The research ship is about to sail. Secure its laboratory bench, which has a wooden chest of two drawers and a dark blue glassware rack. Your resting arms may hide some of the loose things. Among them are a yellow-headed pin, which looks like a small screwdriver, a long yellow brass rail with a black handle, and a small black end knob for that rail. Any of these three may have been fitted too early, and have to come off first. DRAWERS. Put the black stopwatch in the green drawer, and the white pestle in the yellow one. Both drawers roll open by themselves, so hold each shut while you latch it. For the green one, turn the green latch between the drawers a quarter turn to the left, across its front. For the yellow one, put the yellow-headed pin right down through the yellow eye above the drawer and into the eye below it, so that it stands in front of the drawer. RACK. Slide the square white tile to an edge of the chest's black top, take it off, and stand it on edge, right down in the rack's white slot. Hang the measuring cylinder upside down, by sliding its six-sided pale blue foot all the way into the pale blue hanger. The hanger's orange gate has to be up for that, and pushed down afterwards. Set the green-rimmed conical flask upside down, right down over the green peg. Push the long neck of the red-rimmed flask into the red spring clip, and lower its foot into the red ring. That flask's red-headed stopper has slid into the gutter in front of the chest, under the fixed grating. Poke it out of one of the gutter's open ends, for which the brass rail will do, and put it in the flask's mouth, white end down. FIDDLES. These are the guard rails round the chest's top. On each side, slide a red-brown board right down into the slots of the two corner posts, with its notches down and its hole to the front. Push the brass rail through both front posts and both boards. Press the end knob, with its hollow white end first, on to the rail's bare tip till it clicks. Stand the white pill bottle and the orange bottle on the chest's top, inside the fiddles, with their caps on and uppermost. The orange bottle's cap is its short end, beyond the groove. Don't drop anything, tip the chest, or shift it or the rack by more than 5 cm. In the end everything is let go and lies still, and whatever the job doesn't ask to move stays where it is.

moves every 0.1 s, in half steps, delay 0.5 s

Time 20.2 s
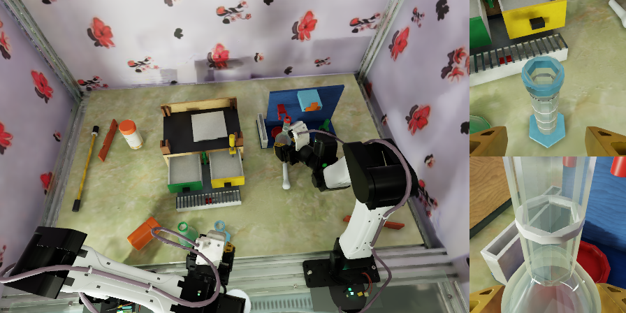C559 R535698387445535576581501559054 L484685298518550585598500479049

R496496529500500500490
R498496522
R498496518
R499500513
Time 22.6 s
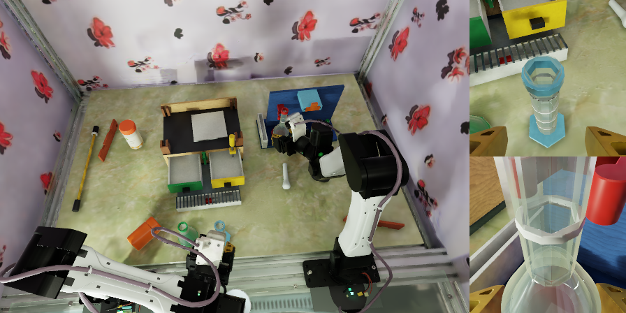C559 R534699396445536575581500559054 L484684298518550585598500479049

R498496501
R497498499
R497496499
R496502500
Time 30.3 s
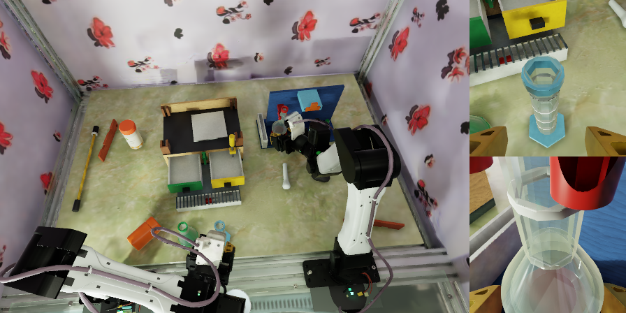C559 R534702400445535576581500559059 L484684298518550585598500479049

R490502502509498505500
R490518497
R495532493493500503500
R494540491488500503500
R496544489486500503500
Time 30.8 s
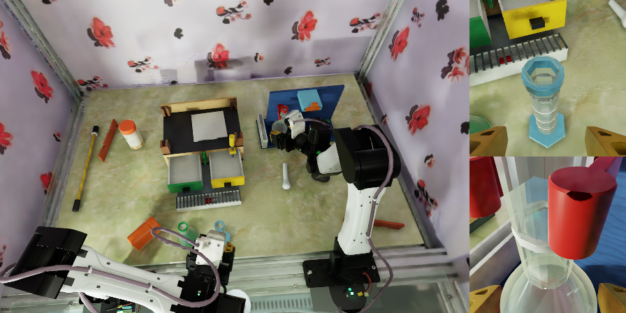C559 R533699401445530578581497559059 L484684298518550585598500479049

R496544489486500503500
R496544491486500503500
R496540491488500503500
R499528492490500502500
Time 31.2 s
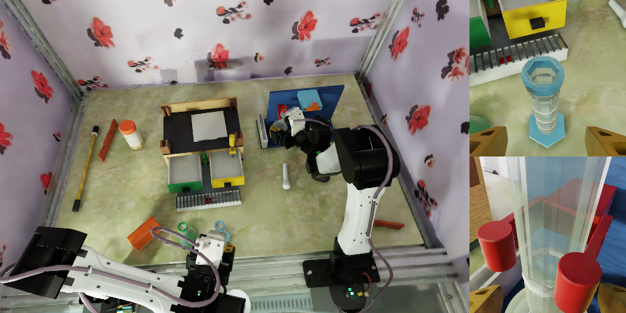C559 R533695402444523580581494559059 L484684298518550585598500479049

R500514494
R500506496
R500506496
R500506496
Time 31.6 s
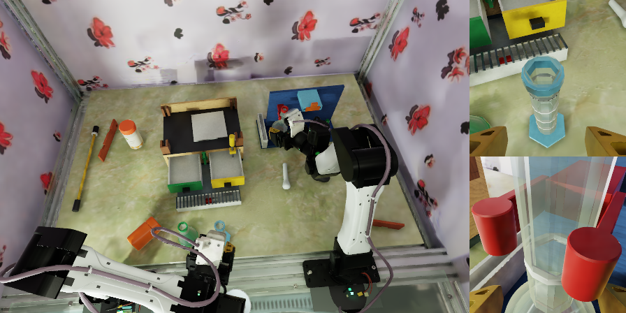C559 R532697402444525579581496559059 L484684298518550585598500479049

R500506496
R500506496
R500506496
R501504497
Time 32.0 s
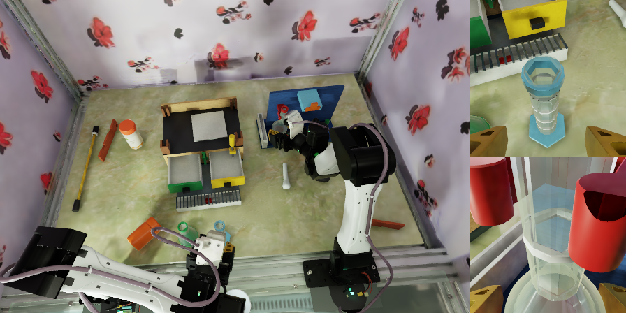C559 R532699401444526578581498559059 L484684298518550585598500479049

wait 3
R499502498499500498460
R499502498499500498460
R499502498500498500460
R499502498500498500460
R499502498500498500460
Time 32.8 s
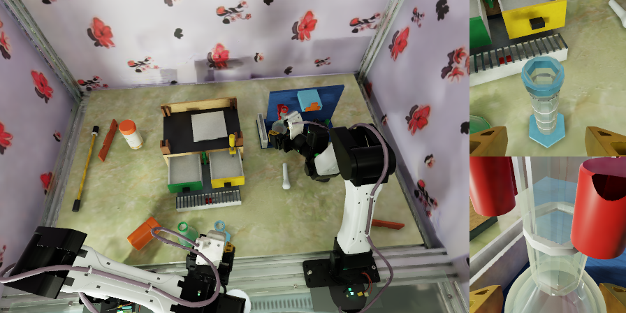C559 R532700401444527578581498559059 L484684298518550585598500479049

hold
hold
hold
hold
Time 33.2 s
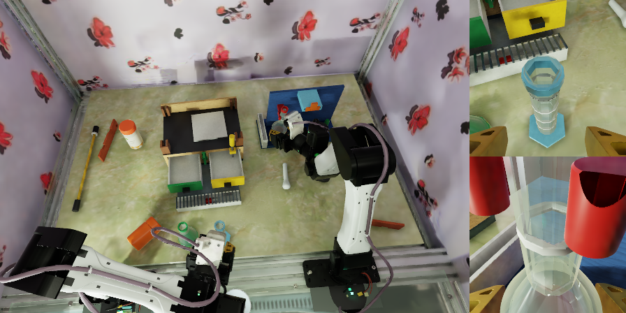C559 R532700401445527579581498558054 L484684298518550585598500479049

hold
R497502497
R497502497
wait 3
R500506496492498497490
R504510494487498494490
R506508493484498493490
R505504491481498490490
R504502494484498491490
R503500497487498494490
R500496500492498497490
R498492501
R498490501
R498490501
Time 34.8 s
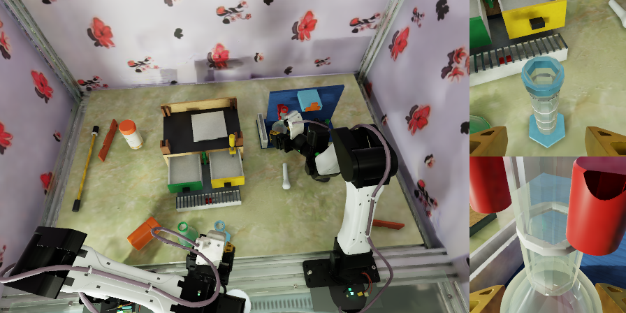C559 R533700401445530578581498558054 L484684298518550585598500479049

R498490501
R498488501
R500488500
R500486500
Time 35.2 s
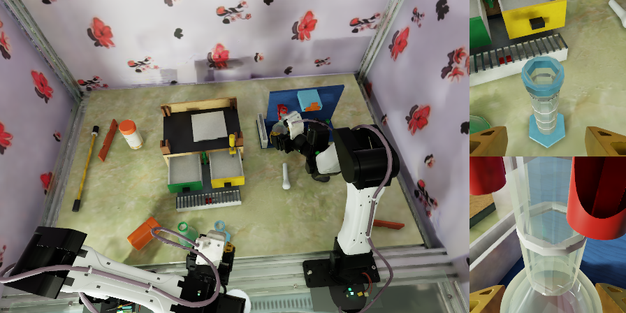C559 R533701400445533577581498559054 L484684298518550585598500479049

R500486500
R500486500
R500486500
R500486500
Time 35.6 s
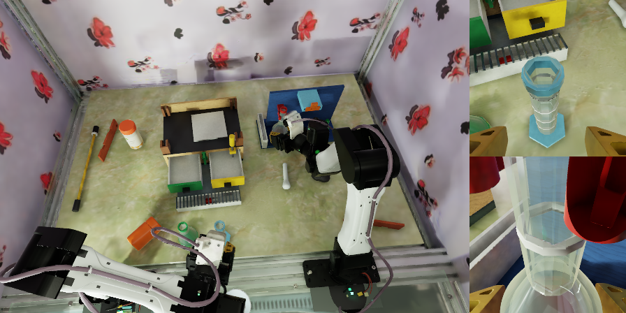C559 R533702400445535576581499559054 L484684298518550585598500479049

R498490501
R498492501
R499496503
R499500503
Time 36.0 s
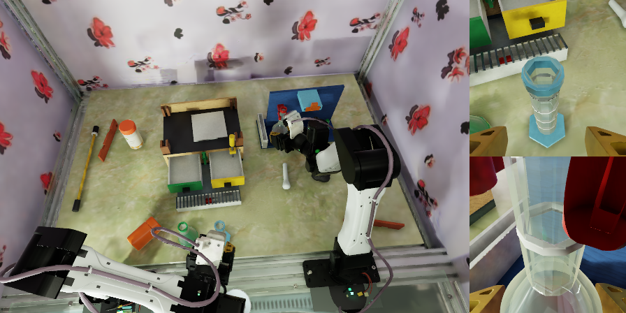C559 R533702400445536576581499559054 L484684298518550585598500479049

R499504503
R499508503
R499508503
R499508503
R499508503
R499508503
R499506503
R501506502
R501506502
R501504502
R501504502
R503504501
R506482510509504501490
R507458519518504502490
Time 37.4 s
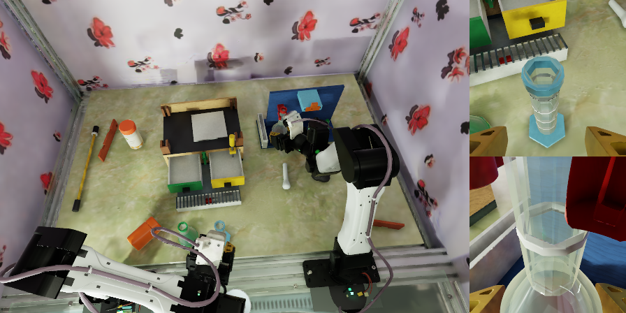C559 R533702400444534575580499560054 L484684298518550585598500479049

R507462517516504502514
R507464517513506501512
R498466505513504501511
R488468492509502501500
R508472465504502500500
R529474442497502499500
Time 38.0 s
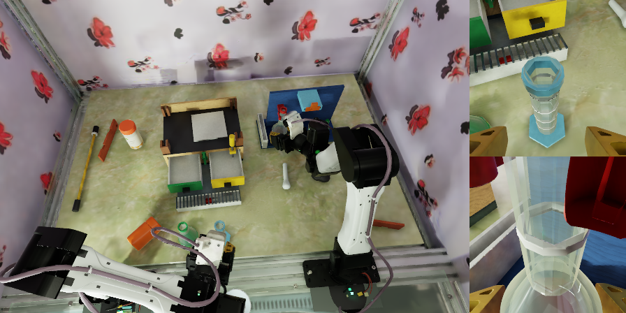C559 R533702401444534575580499560054 L484684298518550585598500479049

R552458430493512498500
R558458419487516499500
R573426433486536497490
R586402445485554495490
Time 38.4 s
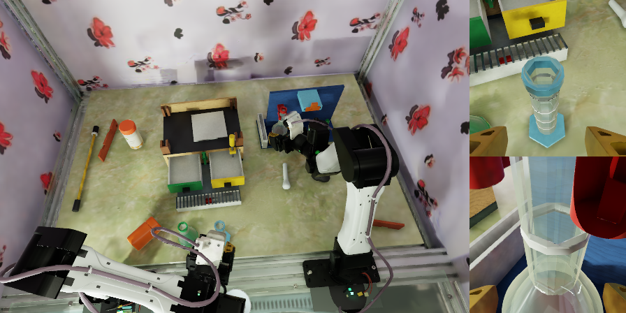C559 R532703399444534575580499560065 L484684298518550585598500479049

R591370453491568495486
R600358454493576494491
R594360461497574497492
R583360472499568498500
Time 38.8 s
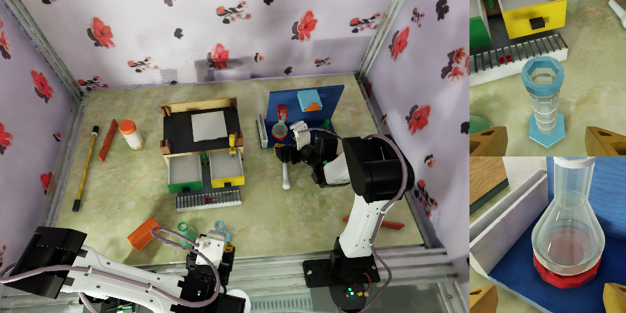C559 R538701387447540574582503557063 L484684298518550585598500479049

R559380507508550499500
R541402529513536501500
R529446531509526501500
R520472529506518500500
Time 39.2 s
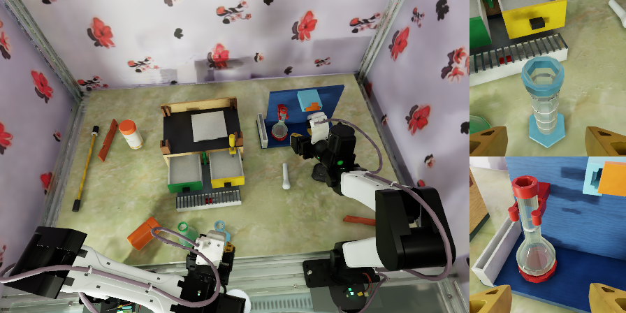C559 R548678380467539586594502535047 L484684298518550585598500479049

R516474519506514500500
R515464511511514500500
R516450509513512501500
R516448509515512500500
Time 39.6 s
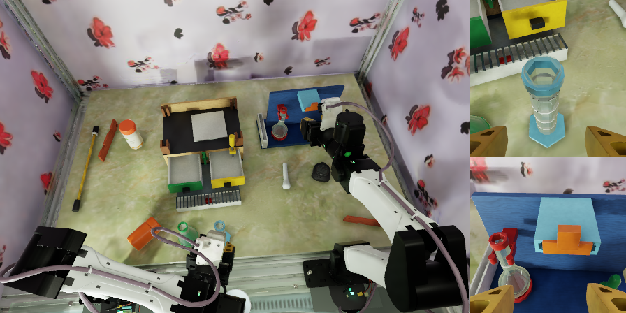C559 R554663382484537591598501517044 L484684298518550585598500479049

R516448509515512500500
R516448509515512500500
R514452508513512501500
R510462505511508500500
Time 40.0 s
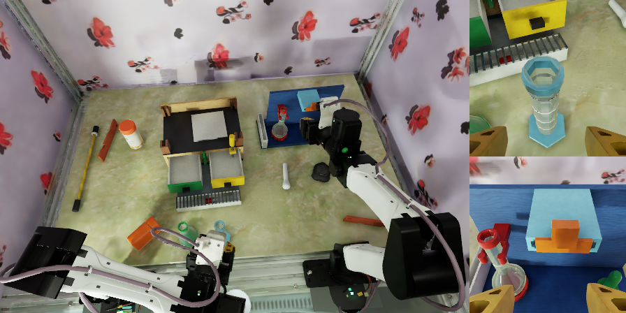C559 R554666383485541590599501516044 L484684298518550585598500479049

R506470500509504501500
R504478499506502500500
R499488498
R500496500
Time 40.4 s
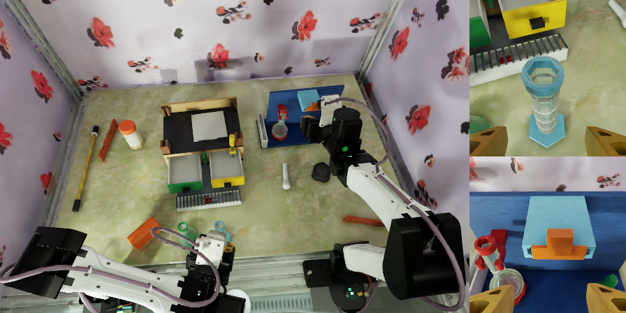C559 R555664384487539591599501514044 L484684298518550585598500479049

hold
hold
hold
R498498507503498501500
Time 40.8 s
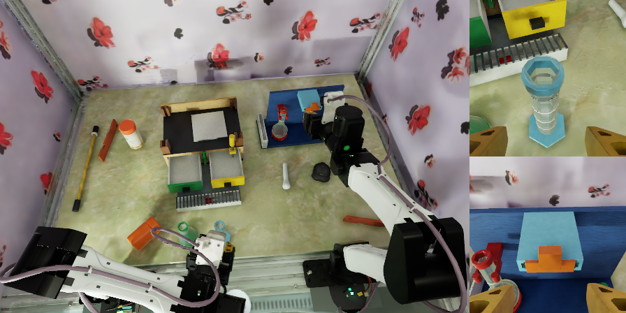C559 R556660384490535593599500511044 L484684298518550585598500479049

R498496516505498502500
R496502527
R495510536
R495518536
R495524532
R494520528
R493520526
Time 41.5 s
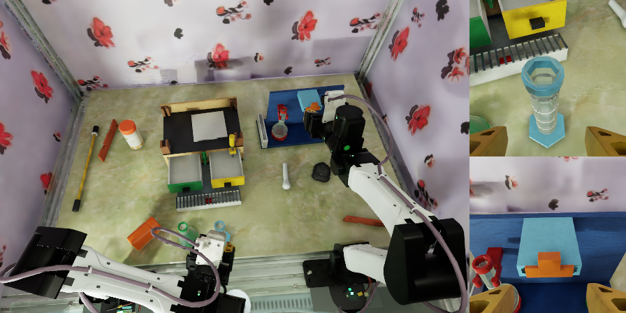C559 R556659385490533594599500511044 L484684298518550585598500479049

R494522524
R495520519
R495522519496498500500
R495524519494498500500
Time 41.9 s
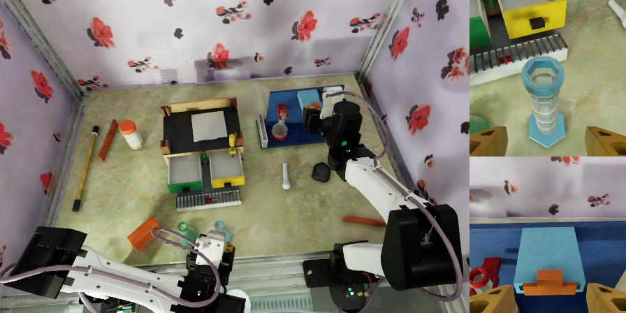C559 R556660389490532594599500511044 L484684298518550585598500479049

R495524515494498500500
R498524512494498500500
R498522507494498500500
R498522507
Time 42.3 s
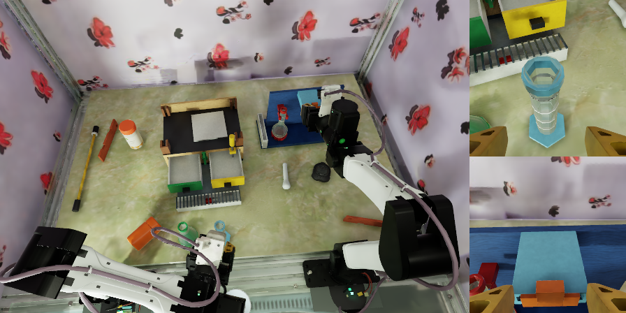C559 R556660392490532594599500511044 L484684298518550585598500479049

R498522507494498500500
R498524507494498500500
R498522505
R497512503
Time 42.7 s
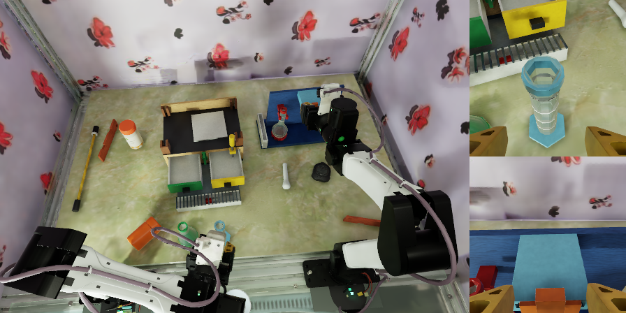C559 R555661393490532594599500511044 L484684298518550585598500479049

R498504501
hold
hold
R498502501500498500460
R498502501500498500460
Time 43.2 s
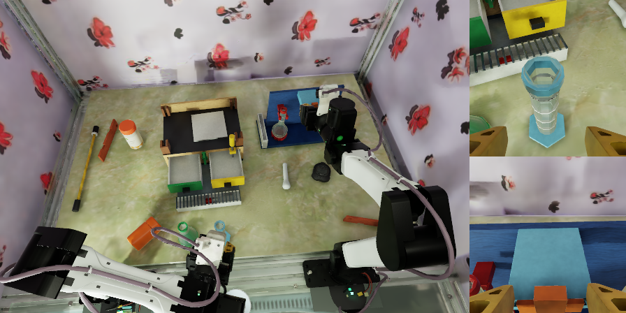C559 R555663394490534593599500511044 L484684298518550585598500479049

R500502500500500500478
R500502500500500500483
R500502500500500500482
R500502500500500500482
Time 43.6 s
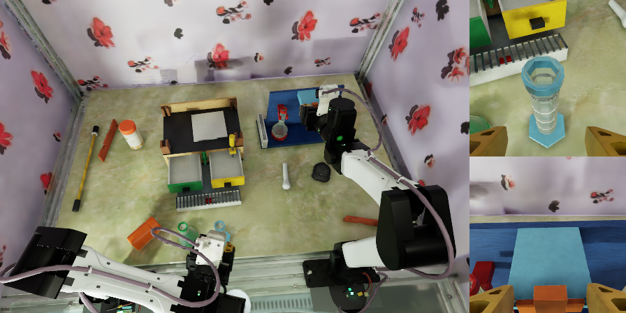C559 R555663394490534593599500511033 L484684298518550585598500479049

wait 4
R500498500
R499494498
R499490498
R499484498
R499480498
R499474498
R499470498
R499466498
R499468498
R499470496
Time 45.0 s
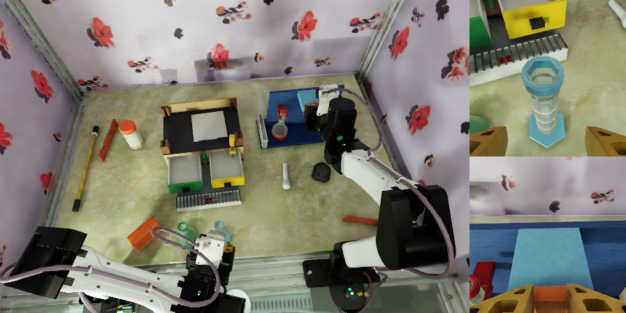C559 R555663394490534593599501511018 L484684298518550585598500479049

R500472496
R500474496
R500474496
R500474496
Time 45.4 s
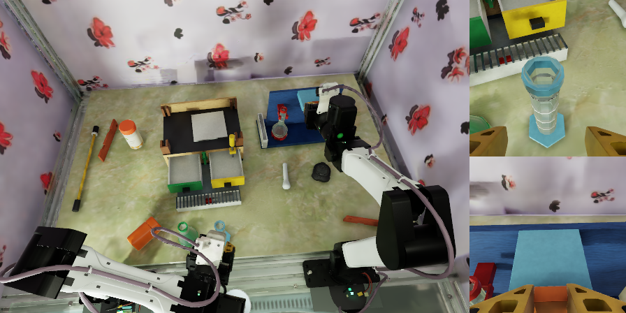C559 R555662394490536593599501511018 L484684298518550585598500479049

R500474496
R500474496
R500472494
R500468494
R500466494
R501462491
R501460491
R501458491
R501464491
R499468492
